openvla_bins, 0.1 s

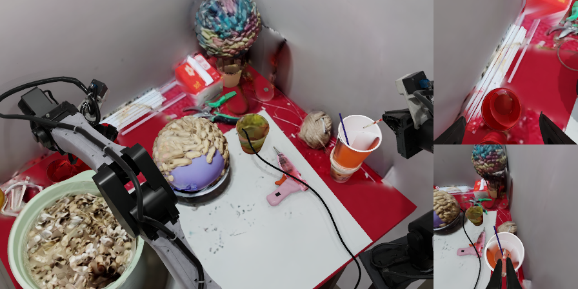R 329 -51 1027, -47 -35 81, 84 -46 28, 3. L -270 -37 1231, 24 -12 96, 91 38 -18, 78. Camera 1138, 0 -53 -85

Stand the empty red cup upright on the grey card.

128 128 128 128 128 128 0 128 128 128 128 128 128 220
